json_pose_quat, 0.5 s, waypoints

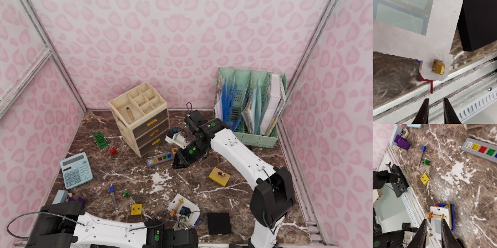R 267 -10 215, -15 61 -78, 67 -52 -53, 22. L 35 -45 52, 14 -38 -92, -31 -89 32, 21. Camera -103 -57 912, 63 2 -77, 1 -100 -1
{"right": {"position": [0.267, -0.010, 0.215], "rotation": [0.328, -0.870, -0.365, -0.050], "gripper": 0.022}, "left": {"position": [0.035, -0.045, 0.052], "rotation": [0.179, 0.968, -0.143, 0.098], "gripper": 0.021}}

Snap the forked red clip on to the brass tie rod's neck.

{"right": {"position": [0.266, -0.010, 0.215], "rotation": [0.326, -0.870, -0.366, -0.047]}, "left": {"position": [0.039, -0.047, 0.028], "rotation": [0.167, 0.969, -0.151, 0.096], "gripper": 0.022}}
